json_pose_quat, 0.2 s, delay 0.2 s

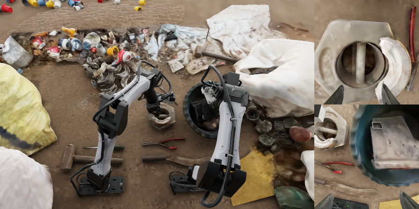R 239 -258 245, 32 8 -94, 22 -98 -1, 91. L 349 -51 90, -15 -29 -94, -99 -1 16, 52. Camera -145 -21 901, 55 -3 -83, -3 -100 2
{"right": {"position": [0.239, -0.258, 0.245], "rotation": [0.022, -0.980, -0.107, -0.167], "gripper": 0.091}, "left": {"position": [0.349, -0.051, 0.090], "rotation": [0.160, 0.708, -0.686, 0.046], "gripper": 0.052}}

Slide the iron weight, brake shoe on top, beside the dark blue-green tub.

{"right": {"position": [0.239, -0.258, 0.244], "gripper": 0.092}, "left": {"position": [0.343, -0.027, 0.192], "rotation": [0.139, 0.719, -0.666, 0.142], "gripper": 0.092}}
